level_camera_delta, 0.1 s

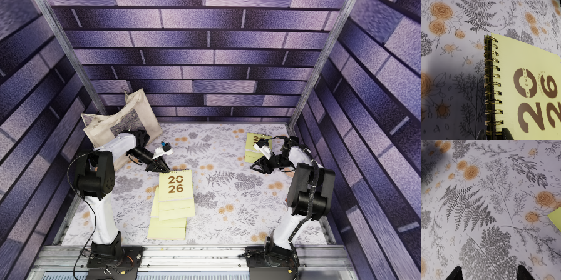R 219 768 482, -69 67 26, 60 35 72, 46. L -198 780 462, 73 65 -20, 11 -40 -91, 15. Camera 882, 1 77 64, 100 -1 0

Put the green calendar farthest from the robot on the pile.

R500500500500500500499 L487508445493517498485
